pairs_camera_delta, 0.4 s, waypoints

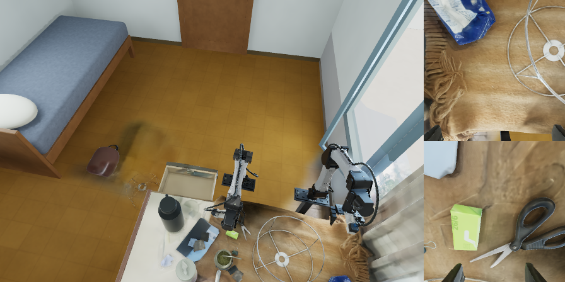R 114 450 1421, 9 62 78, 31 -76 57, 54. L 605 391 1196, -10 89 44, -97 -18 14, 93. Camera 1500, 0 -59 -81

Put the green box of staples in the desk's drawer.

R: position x=-2 y=+29 z=-23 rotation rx=+5.9 ry=-9.5 rz=+8.2 grip=-1 | L: position x=+0 y=+0 z=+0
